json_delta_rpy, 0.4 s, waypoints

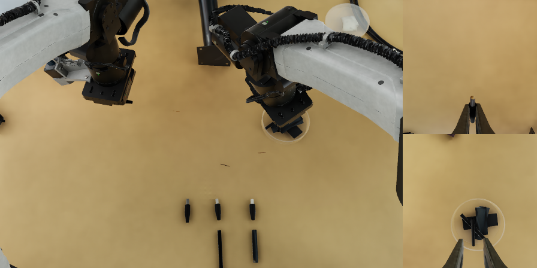R 336 -140 71, 18 -31 -93, -86 -51 0, 24. L 355 163 59, -1 0 -100, 98 -18 -1, 8. Camera 2 -3 711, 40 2 -92, 1 -100 -1

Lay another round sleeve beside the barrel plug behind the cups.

{"right": {"position": {"x": 1.6, "y": -3.2, "z": -15.7}, "rotation": {"roll": 0.0, "pitch": 0.4, "yaw": 0.2}, "grip": 0.13}, "left": {"position": {"x": -20.9, "y": -7.3, "z": -0.8}, "rotation": {"roll": -0.1, "pitch": 0.0, "yaw": -11.5}, "grip": 0.03}}
